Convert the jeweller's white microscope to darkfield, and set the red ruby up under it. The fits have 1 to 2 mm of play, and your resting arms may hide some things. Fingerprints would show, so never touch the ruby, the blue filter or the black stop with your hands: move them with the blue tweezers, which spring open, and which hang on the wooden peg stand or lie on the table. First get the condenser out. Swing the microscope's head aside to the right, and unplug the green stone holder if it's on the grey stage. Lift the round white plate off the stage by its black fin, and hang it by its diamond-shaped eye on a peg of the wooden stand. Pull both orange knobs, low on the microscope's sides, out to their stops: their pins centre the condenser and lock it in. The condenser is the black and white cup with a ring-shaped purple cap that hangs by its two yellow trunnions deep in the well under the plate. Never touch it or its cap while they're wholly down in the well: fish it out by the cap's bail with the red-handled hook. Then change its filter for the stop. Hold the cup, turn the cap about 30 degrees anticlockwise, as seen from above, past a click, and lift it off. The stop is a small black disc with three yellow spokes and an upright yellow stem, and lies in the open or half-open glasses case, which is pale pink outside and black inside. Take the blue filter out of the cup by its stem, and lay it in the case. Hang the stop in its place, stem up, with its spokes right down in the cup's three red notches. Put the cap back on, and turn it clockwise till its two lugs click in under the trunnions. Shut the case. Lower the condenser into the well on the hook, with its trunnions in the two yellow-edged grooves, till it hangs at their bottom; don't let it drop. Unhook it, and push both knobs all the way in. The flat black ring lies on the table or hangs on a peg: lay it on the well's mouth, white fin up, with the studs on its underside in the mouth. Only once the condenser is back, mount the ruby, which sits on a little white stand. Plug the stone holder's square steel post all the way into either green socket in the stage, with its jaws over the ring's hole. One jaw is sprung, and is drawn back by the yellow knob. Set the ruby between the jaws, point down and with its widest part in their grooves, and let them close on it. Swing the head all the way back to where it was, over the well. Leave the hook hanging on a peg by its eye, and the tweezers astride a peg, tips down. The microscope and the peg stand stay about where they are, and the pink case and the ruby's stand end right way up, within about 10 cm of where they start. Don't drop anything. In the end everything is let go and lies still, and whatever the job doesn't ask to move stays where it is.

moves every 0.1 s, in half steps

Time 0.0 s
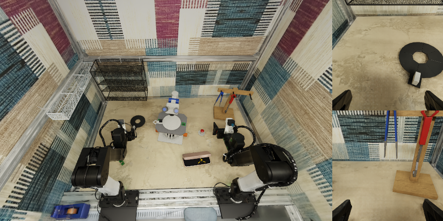C551 R587685377497513599600501503094 L429701376482546587598509515093

R463474484500500500495
R428448471500498500495
R403424456501498502492
R411426454498506501495
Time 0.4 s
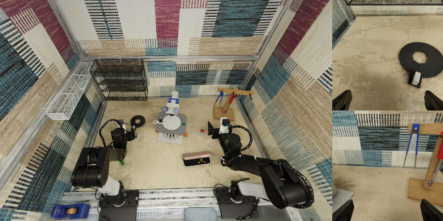C551 R572674372488507599599501512086 L429701376482546587598509515093

R424444459488512499492
R427452464485516496495
R431448463487518495492
R432444460488518495495
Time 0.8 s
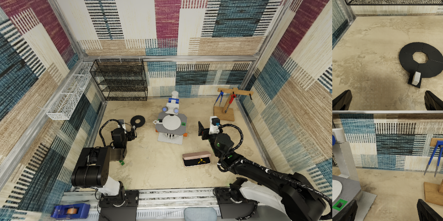C551 R554663365485510598599502515077 L429701376482546587598509515093

R432440462491518495492
R432434462494520496494
R440442469494518496492
R448458476494518496495
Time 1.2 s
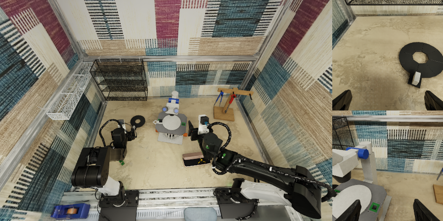C551 R537651358485512598599502515068 L429701376482546587598509515093

R456468479495516494500
R476480487497516495500
R469476486498512496494
R460470486499510498494
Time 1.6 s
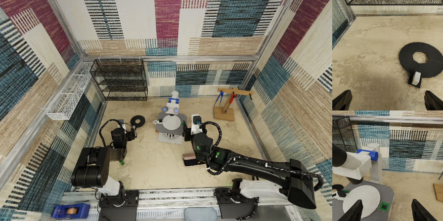C551 R529648355488514598599500513063 L429701376482546587598509515093

R439458481500508500500
R458468487500508500500
R463470487499508498495
R457472485499508498495
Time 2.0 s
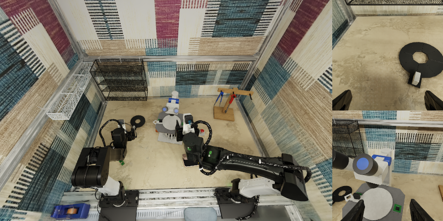C551 R520643353487514598599500513059 L429701376482546587598509515093

R438462479499506498500
R456472483499506498500
R462474485498508496495
R460474486498508496495
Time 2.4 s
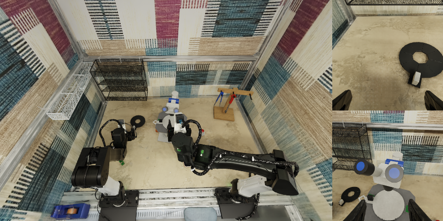C551 R509638350486514598599501514055 L429701376482546587598509515093

R447470483500506496500
R469482486500506496500
R479488493500506496500
R483486497500506496500
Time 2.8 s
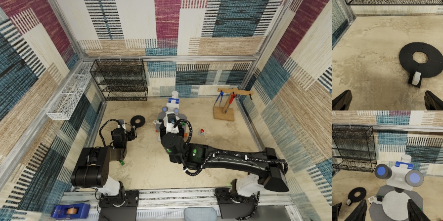C551 R502635348485514598599501515053 L429701376482546587598509515093

R474480497501506497500
R482486495501506497500
R495494504500506496493
R506498513500506496493
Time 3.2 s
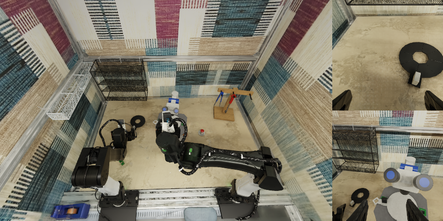C551 R498633348485515598599501515049 L429701376482546587598509515093

R510496520
R506496522
R505496524
R500496522
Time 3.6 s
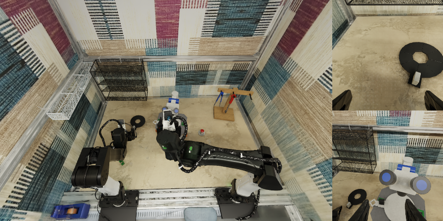C551 R500633350487515598599500513047 L429701376482546587598509515093

R498494519500498500500
R495492513
R495490509
R495490504
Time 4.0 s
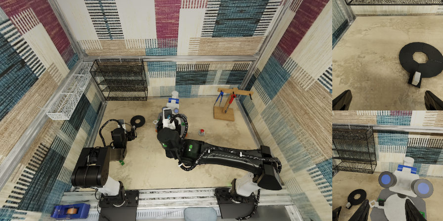C551 R500634352486515598599500514047 L429701376482546587598509515093

R498490505
R498490505
R500490504
R500490504
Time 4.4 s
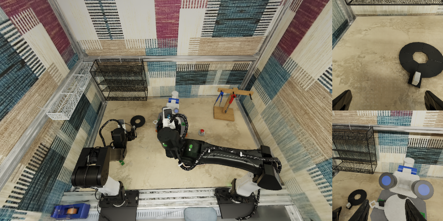C551 R499633352486515598599500514047 L429701376482546587598509515093

R499494503
hold
hold
hold
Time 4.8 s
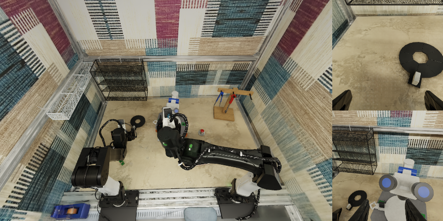C551 R499632353486515598599500514047 L429701376482546587598509515093

hold
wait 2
R498502519
R494506538
R492508548
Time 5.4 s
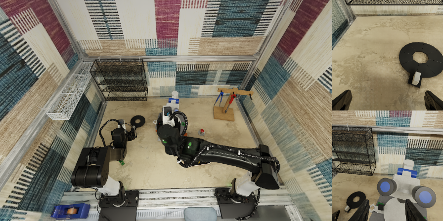C551 R499633356488515598599500512047 L429701376482546587598509515093

R490510547
R487504537
R488500530
R488496526501498502500
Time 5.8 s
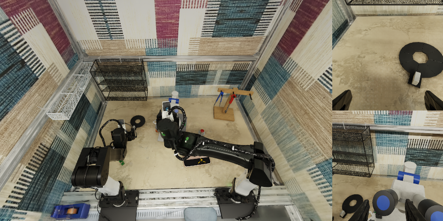C551 R499635363488515598599499512047 L429701376482546587598509515093

R490498525
R490498516
R495500507
R504498498501494502500
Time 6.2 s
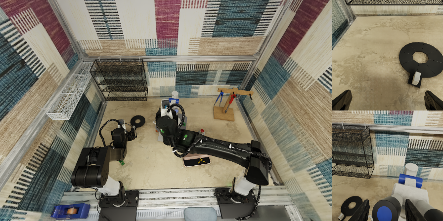C551 R498635366488515598599499512047 L429701376482546587598509515093

R514496493501492502500
R528498489501488502500
R541498484501486502500
R556486482502482504500
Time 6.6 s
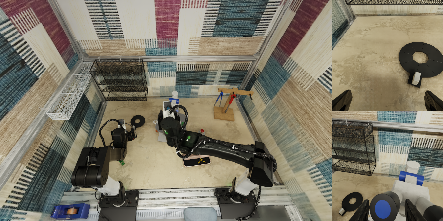C551 R500637365483517597598498518047 L429701376482546587598509515093

R568480485503482505500
R579480488503480505500
R582482491504478505500
R580484495504474505500
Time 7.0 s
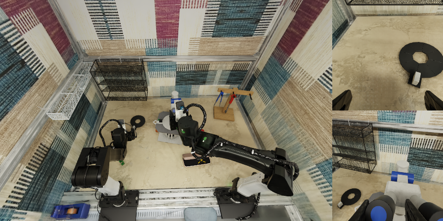C551 R512636364474517595596499527047 L429701376482546587598509515093

R576486496504472505500
R570490502504470505500
R566492503504468503500
R564492509504468503500
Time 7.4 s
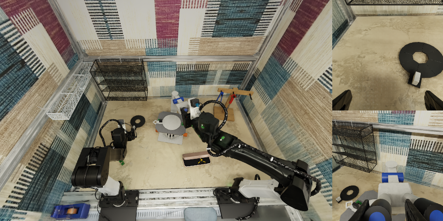C551 R526635367463516591593500538047 L429701376482546587598509515093

R560494509504468503500
R553500512503466501500
R549502514502464499500
R545504518500464500500
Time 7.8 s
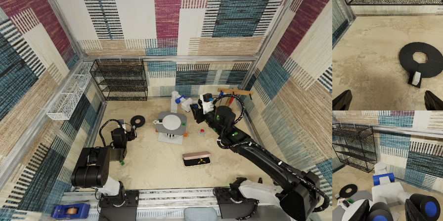C551 R538634373453515587588501548047 L429701376482546587598509515093

R541504520500462500500
R534504524502462499500
R527504532502462499500
R518500533502462499500
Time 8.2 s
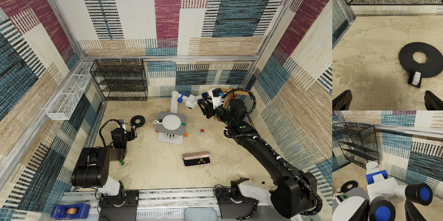C551 R547635380441516579581502559047 L429701376482546587598509515093

R512498530502466499500
R503494514504474498500
R500492509504478500500
R503492510504482500500
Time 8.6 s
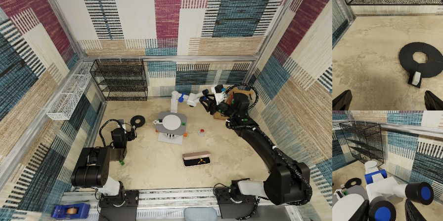C551 R549636385432516572573502568047 L429701376482546587598509515093

R507490514504486500500
R505490511504490500500
R504490509504492500500
R504492509504492500500
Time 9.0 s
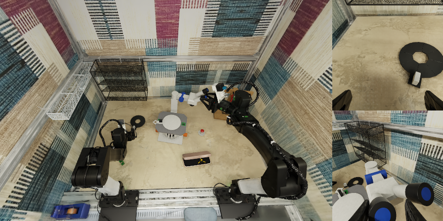C551 R550636387429516568569502572047 L429701376482546587598509515093

R507492514503494501500
R510492515503494501500
R510492515504494500500
R506492508
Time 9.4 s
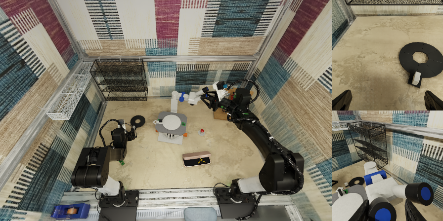C551 R551636389426516565567502575047 L429701376482546587598509515093

R504492505
R503492501
R504492503
R504492503
R504492503
R504492503
R504492503
R503492501
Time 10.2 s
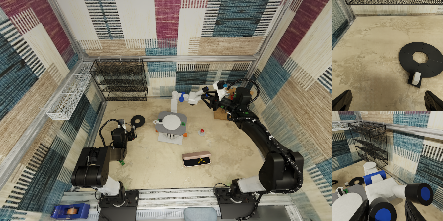C551 R551635390426515565566502575047 L429701376482546587598509515093

R503494501
R502496499
hold
hold
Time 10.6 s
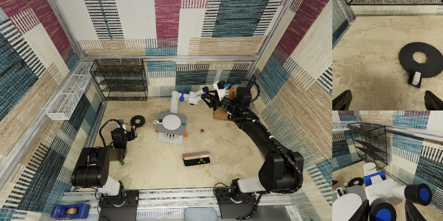C551 R551635390426514565566501575047 L429701376482546587598509515093

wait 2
R505498491
R509496482500502500500
R518496473
R527494464
R534502455
R530514452493498499500
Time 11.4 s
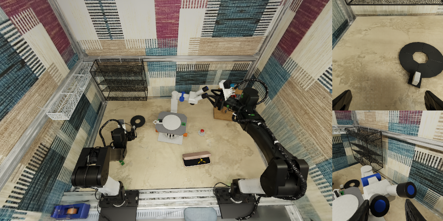C551 R558630387429511569570497572047 L429701376482546587598509515093

R522524454488494499500
R512530456485492501500
R505532460485490501500
R502536463483490502500
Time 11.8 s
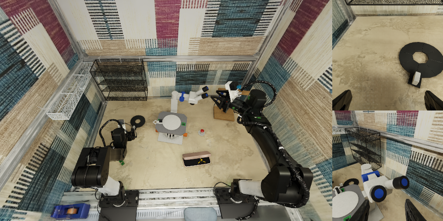C551 R562628383429511570570496571047 L429701376482546587598509515093

R501534466485490501500
R501534466485492501500
R499534467486492503500
R499534467486492503500
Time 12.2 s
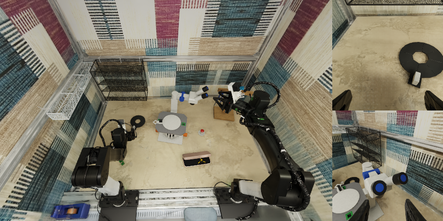C551 R565628381429511570570496571047 L429701376482546587598509515093

R497532470486492503500
R492532475486492503500
R489534477486492503500
R488534479486492503500
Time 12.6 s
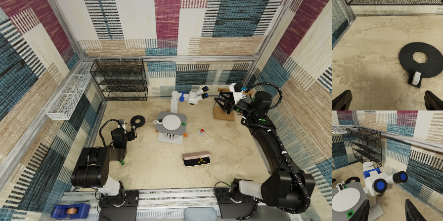C551 R565628380429511570570496572047 L429701376482546587598509515093

R489536481486492503500
R489534481486492503500
R489534483486494503500
R490528485487494502500
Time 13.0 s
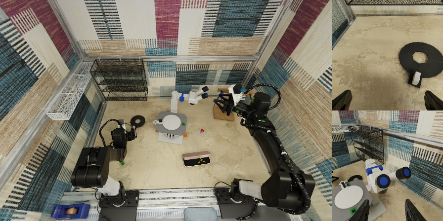C551 R565631378428513568569499573047 L429701376482546587598509515093

R493516490492496502500
R493508495
R496502497
hold
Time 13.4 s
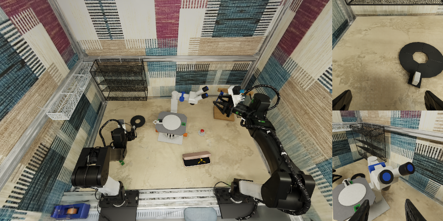C551 R564632378427515567568501574047 L429701376482546587598509515093

hold
hold
R489508486494510496500
R479514470487520495500
R461526466483528493500
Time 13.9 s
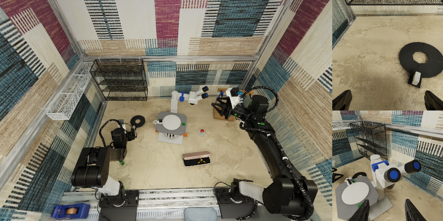C551 R561633373429517568569502572047 L429701376482546587598509515093

R456534475480534492500
R452548497476538492500
R453560514471544492500
R461556521476544492500
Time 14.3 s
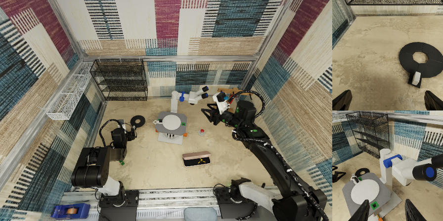C551 R547637368435526571575504566047 L429701376482546587598509515093

R465554524479546493500
R464554526480548492500
R459554526480546492500
R456550524480546492495
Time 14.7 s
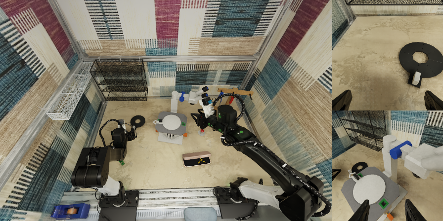C551 R536647367446539575583507556046 L429701376482546587598509515093

R454538525483548493495
R454520525488546495500
R450510525492546497500
R450510525492546497500
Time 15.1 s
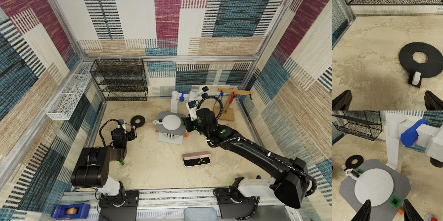C551 R524655366459550577590506543043 L429701376482546587598509515093

R449514523492544497500
R446520522492544497500
R446522517491544495500
R444522518491542495500
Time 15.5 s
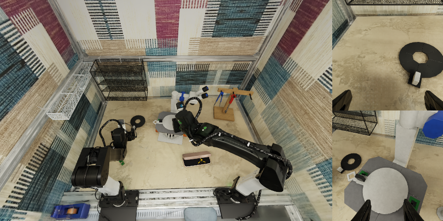C551 R512660367472557577595506530043 L429701376482546587598509515093

R443524516493542495500
R446528513492540493500
R450528511492538493500
R471522510495532494500
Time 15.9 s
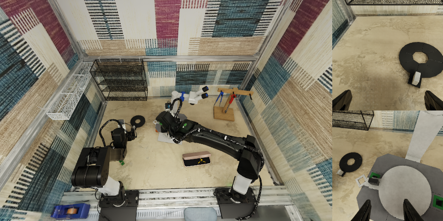C551 R500665368483563576598505517043 L429701376482546587598509515093

R482518509496528493500
R488516508498526492500
R480514510499524494500
R481516507500520491500
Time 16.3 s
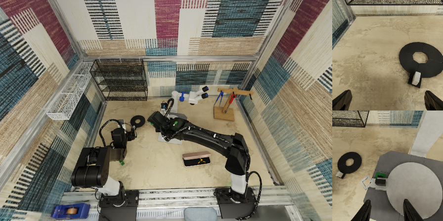C551 R495667368490566574599505509043 L429701376482546587598509515093

R487518506500518491500
R494514505502516490500
R495510507503516492500
R493510508505514491500
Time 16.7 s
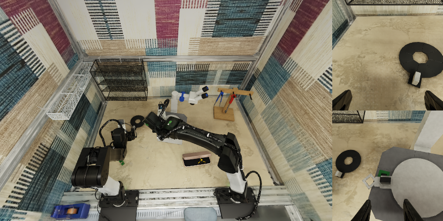C551 R492669368494569572600504505043 L429701376482546587598509515093

R491510509505514491500
R495512507505512491500
R499510507505512491500
R504506507505510493500
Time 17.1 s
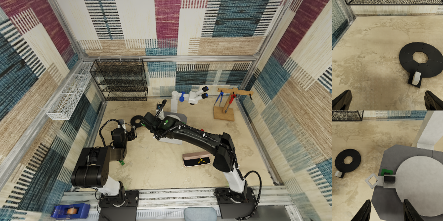C551 R490670367496570571600503502043 L429701376482546587598509515093

R504502509507508492500
R504502509507508492500
R504502509508508494500
R503500510508508494500
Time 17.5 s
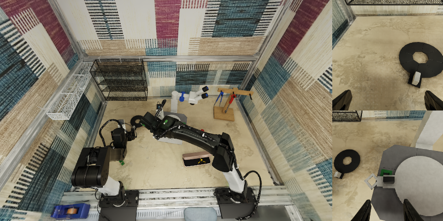C551 R490670368498570572600502501043 L429701376482546587598509515093

R504504507508506494500
R503502505506504495500
R504498503
R504498503
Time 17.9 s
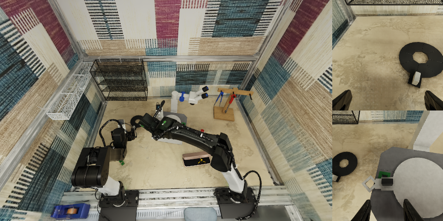C551 R491671368501567574600500499043 L429701376482546587598509515093

hold
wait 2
R500514513
R500524527
R499524525
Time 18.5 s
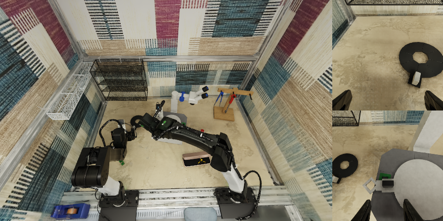C551 R490671370501567575600501498043 L429701376482546587598509515093

R499534530
R501538529
R499538525
R498536523
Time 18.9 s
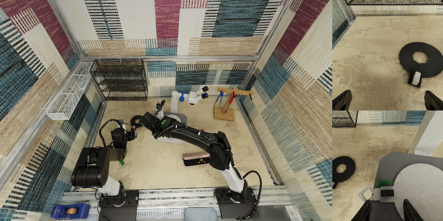C551 R491674373502566575600500497043 L429701376482546587598509515093

R496532520
R495530518496496500500
R498526514496496500500
R498528514496496500500
